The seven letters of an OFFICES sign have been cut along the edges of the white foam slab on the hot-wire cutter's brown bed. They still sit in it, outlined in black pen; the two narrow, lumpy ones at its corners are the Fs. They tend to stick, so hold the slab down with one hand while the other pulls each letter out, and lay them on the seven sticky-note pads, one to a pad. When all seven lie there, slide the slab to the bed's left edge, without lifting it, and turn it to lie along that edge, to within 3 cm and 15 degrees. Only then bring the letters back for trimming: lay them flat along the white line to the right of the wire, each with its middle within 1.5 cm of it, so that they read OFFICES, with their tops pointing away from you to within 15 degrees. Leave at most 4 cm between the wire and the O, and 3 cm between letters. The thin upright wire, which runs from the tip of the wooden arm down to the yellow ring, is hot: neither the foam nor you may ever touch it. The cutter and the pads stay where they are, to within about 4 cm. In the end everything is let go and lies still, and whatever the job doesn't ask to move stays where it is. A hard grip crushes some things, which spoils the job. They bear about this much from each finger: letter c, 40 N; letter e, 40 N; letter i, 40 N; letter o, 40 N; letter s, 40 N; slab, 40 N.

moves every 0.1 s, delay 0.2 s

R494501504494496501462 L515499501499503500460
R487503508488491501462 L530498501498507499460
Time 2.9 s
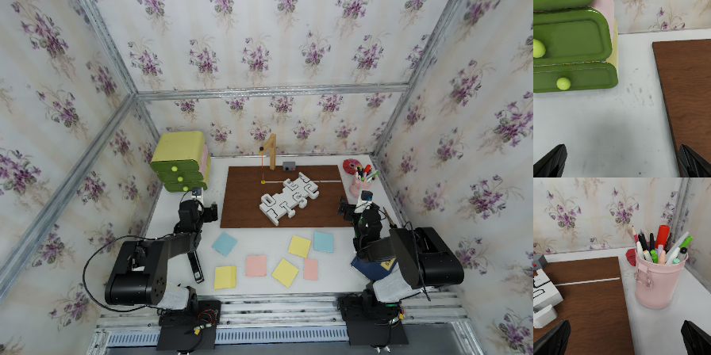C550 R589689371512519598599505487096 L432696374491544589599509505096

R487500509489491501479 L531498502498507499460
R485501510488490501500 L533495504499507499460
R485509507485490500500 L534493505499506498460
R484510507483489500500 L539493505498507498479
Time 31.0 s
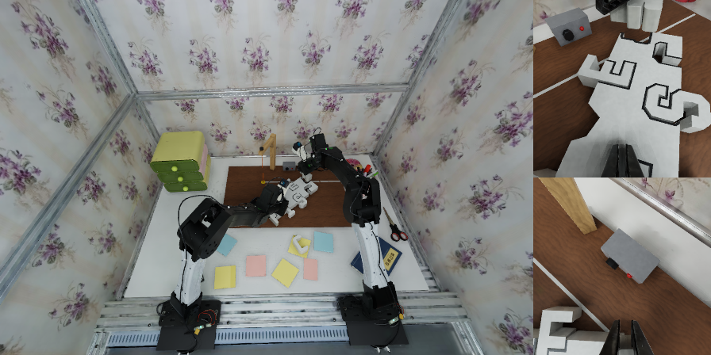C550 R539698421459581542575504566008 L520706384546556568582502443006

R502493461504479500500
R502498461504478500500
R502501461503480500500
R501499460503479501500
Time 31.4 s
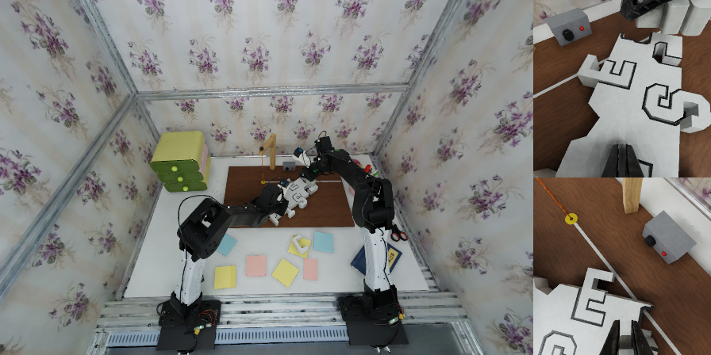C550 R540695408452581533561504579008 L520706384546556568582502443006

R501498457504478501500
R501499459503480501500
R502500456502479501500
R502501453501478501500
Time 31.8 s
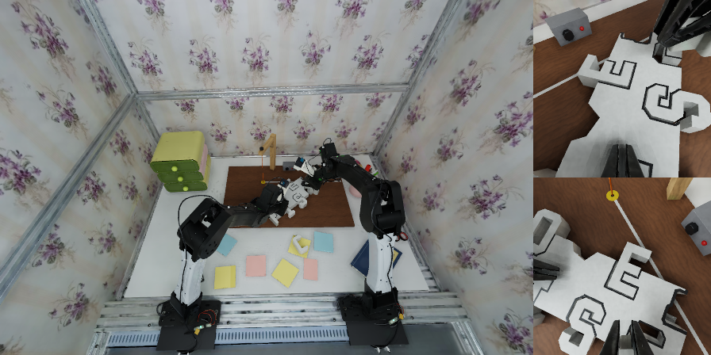C550 R541695396446581524545503589008 L520706384546556568582502443006

R502503453500479500500
R502503450499479500500
R502503448499478501500
R502504449499480501500
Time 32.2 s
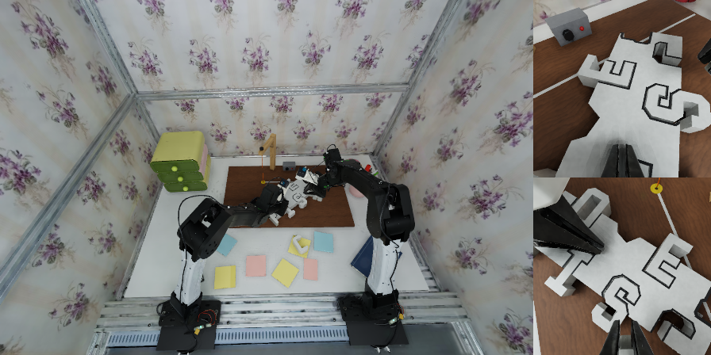C550 R542695385442580515527501596008 L520706384546556568582502443006

R503505447498479501500
R503505445498478501500
R502504448498480501500
R503504445497479501500
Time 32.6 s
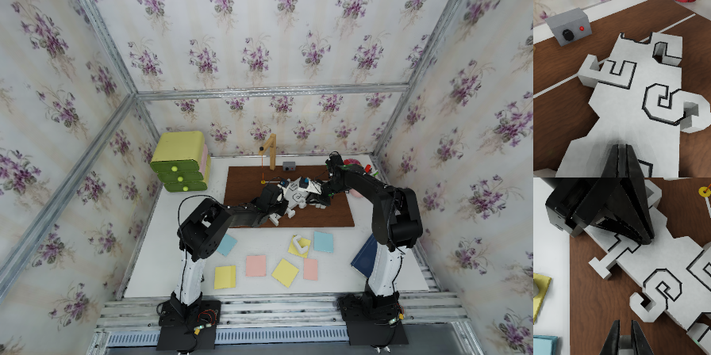C550 R543696372440580505508499600008 L520706384546556568582502443006

R502504444497479501500
R502504446496480501500
R502505443496479500500
R502505441496478500500
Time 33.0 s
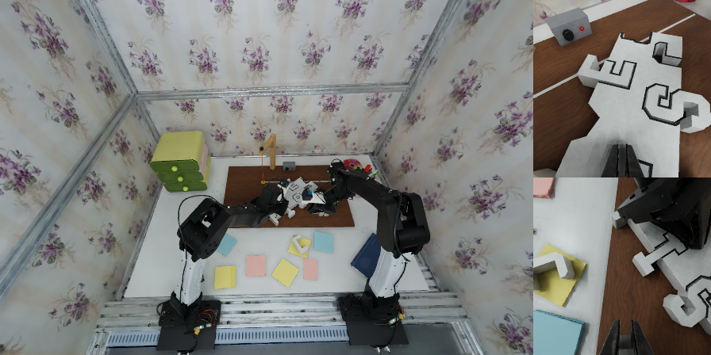C550 R544696360441580495489498599008 L520706384546556568582502443006

R501505443495479500500
R501510443495479500500
R501514447495480500500
R503516449495481500500
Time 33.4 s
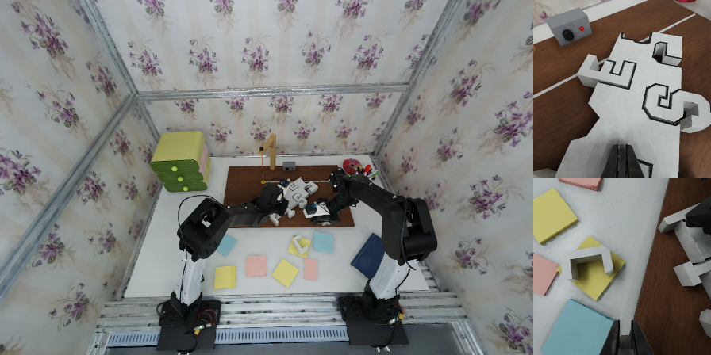C550 R545697348443581485471497596008 L520706384546556568582502443006

R502512460495485499500
R503513471495490499500
R503515479495494499500
R504518481495496498500
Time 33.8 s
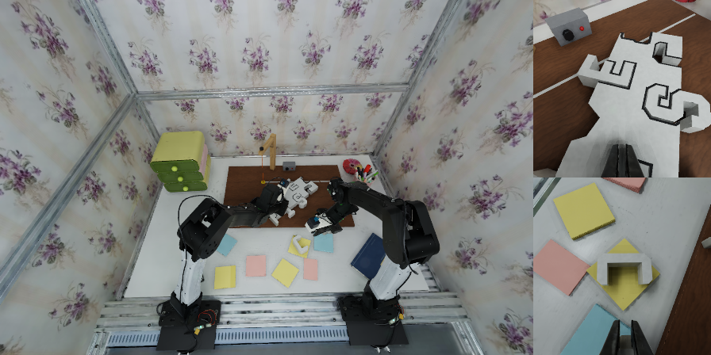C550 R546701339445580476457497590008 L520706384546556568582502443006

R503519483495497498500
R503519484494497498500
R503519485494497498500
R503519484493497498500
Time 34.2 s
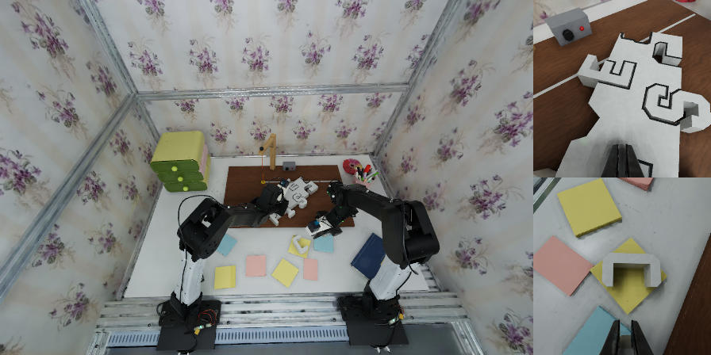C550 R546703338445580476454495589008 L520706384546556568582502443006

R503519483493498497500
R503519483493498497500
R503517483493498497500
R503515483492498497500
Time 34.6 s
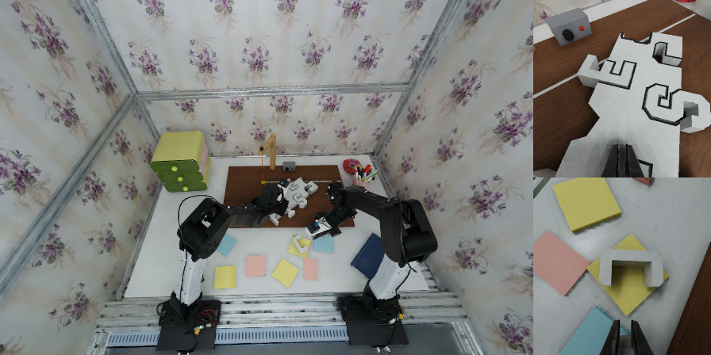C550 R546705338445580476453494588008 L520706384546556568582502443006

R504513483492498497500
R504511482492498497500
R504511482492498498500
R503510482492498498500
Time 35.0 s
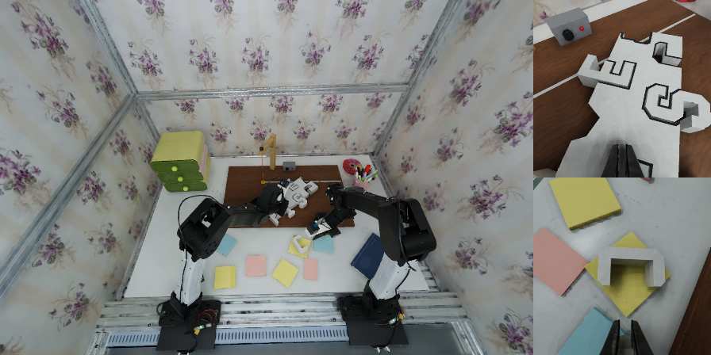C550 R545707338445580476453494588008 L520706384546556568582502443006

R503509484493499498500
R502505488495499498500
R502501492497500499500
R501500496
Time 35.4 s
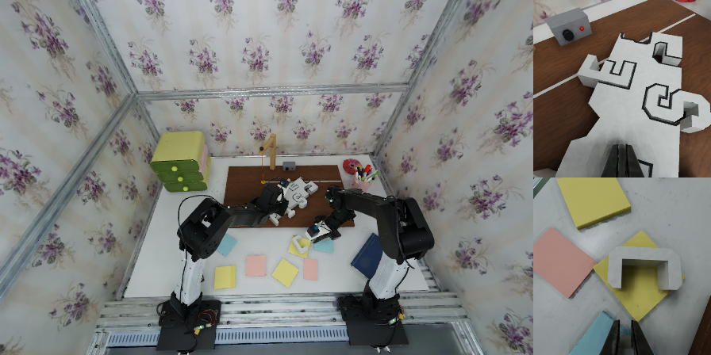C550 R546709336447580472452498588008 L520706384546556568582502443006

R501500497
hold
hold
hold
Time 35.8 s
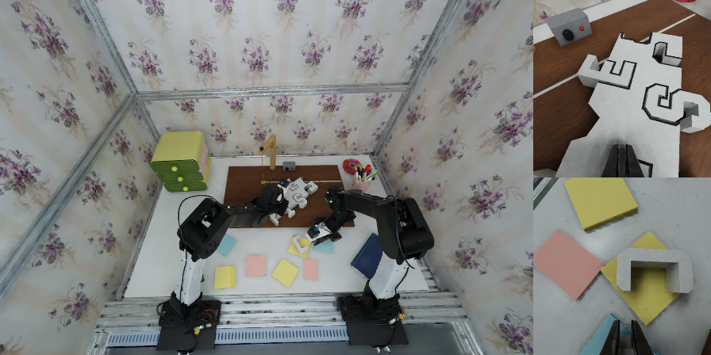C550 R547710334447580470452501588008 L520706384546556568582502443006

hold
R500499501500500500540
R500499501500500500540
R500499501500500500530
R500499502500500500509
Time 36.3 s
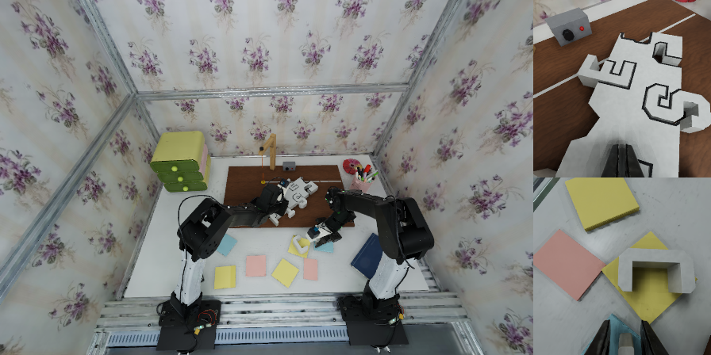C550 R547710334448580470452501588036 L520706384546556568582502443006

R500499502500500500505
R500499502
R499499502
R499499503
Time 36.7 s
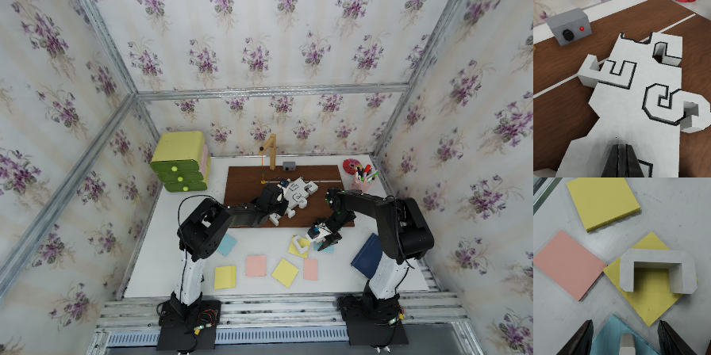C550 R547710333448580470452502588055 L520706384546556568582502443006

R499483503
R500467502
R502463514501508499500
R504465524501516499500
